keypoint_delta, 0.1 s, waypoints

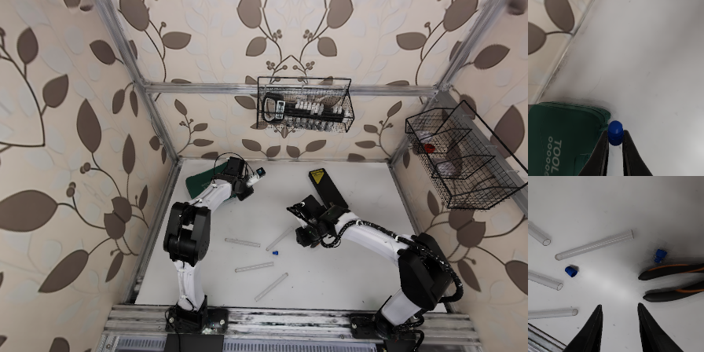R 137 832 363, -24 96 17, 88 14 45, 35. L -81 811 587, 27 82 51, 52 32 -79, 14. Camera 918, -1 78 63, 100 1 0

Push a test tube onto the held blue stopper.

R482494506514508487506497516 L497490499492492517506500495
